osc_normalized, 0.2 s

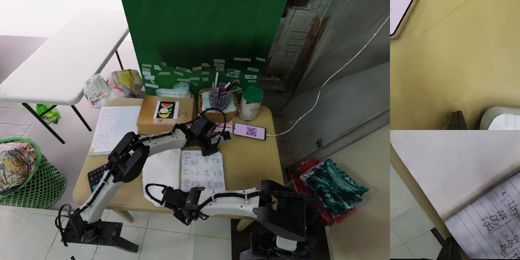R 104 4 18, 18 16 -97, 86 -50 8, 0. L 385 -119 21, 17 -63 -76, -98 -20 -5, 0. Camera -98 -39 877, 56 3 -83, 7 -100 1

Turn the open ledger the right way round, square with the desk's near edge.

[0.022, 0.005, 0.001, 0.000, 0.000, 0.000, 1.00, -0.030, -0.005, -0.003, 0.000, 0.000, 0.000, 1.00]
